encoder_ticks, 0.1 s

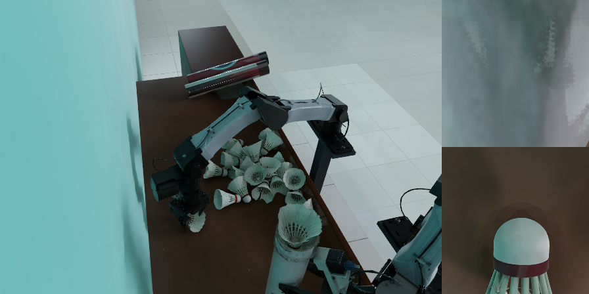R joints 16 163 135 -59 -3 71, 508 -73 35, 4 7 -100, -82 -57 -7, 55. L joints 30 107 24 69 71 13, 347 249 250, 75 -66 -8, -66 -75 1, 66. Camera 552 524 875, -17 -72 -68, -97 23 0
2232,3905,3587,1382,2011,2859,55,2393,3261,2317,2828,2861,2195,66

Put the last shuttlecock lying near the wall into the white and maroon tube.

2231,3917,3585,1388,1998,2899,52,2393,3261,2317,2828,2861,2195,59
